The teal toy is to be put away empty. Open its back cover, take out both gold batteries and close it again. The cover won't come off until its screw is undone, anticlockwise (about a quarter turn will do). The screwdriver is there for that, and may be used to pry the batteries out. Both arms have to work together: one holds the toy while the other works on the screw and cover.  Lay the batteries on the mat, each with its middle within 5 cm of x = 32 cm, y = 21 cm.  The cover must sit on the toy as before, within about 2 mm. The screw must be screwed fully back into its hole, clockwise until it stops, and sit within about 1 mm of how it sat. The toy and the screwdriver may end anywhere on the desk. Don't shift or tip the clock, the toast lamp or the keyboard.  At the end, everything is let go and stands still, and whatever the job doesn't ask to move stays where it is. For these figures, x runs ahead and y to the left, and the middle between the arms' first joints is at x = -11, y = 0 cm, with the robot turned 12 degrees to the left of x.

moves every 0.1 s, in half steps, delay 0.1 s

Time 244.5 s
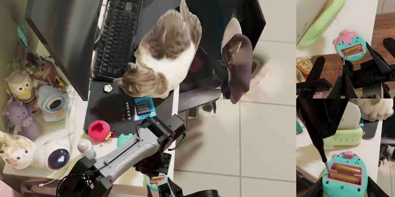C564 R513804321466530589593499536069 L508785323495598479597500477008

L500514500
L500514500
L500514500
L500512500
L500512500
L500512500
L500512500
L500512500
L500512500
L500512500
L496512498504502493492
L493512496508502484492
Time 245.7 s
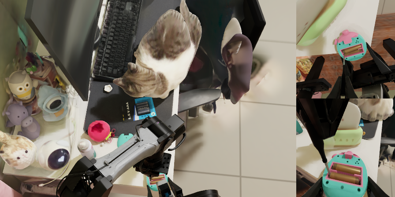C564 R513804321466530589593499536069 L508785323496598479597500478008

L489512495510502476492
L489512495511504474492
L487512495510506467492
L485512495512506459492
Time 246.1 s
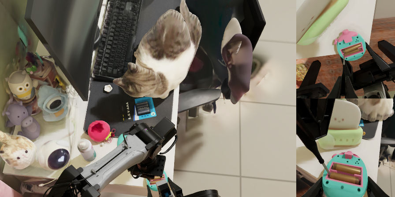C564 R513804321466530589593498536069 L506785321508599485597489479008

L483514494513508453492
L483514494514508451492
L485514495514510451492
L485516495516510452492
